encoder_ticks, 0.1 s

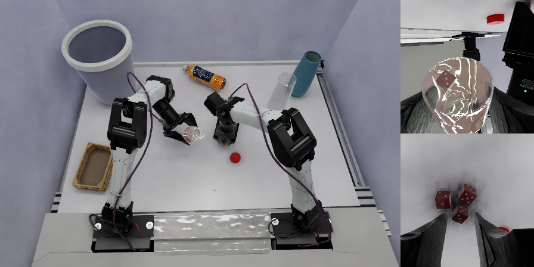R joints 37 121 88 -48 11 53, 330 -64 16, 23 -8 -97, -28 -96 2, 35. L joints -17 135 107 -88 46 -51, 297 68 109, -51 -60 -61, 73 -68 6, 60. Camera -171 49 956, 50 -1 -87, -2 -100 0
2474,3425,3048,1503,2178,2647,35,1854,3589,3260,1044,2576,1469,60

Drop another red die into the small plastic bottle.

2474,3425,3048,1503,2178,2647,7,1854,3589,3260,1044,2576,1469,56
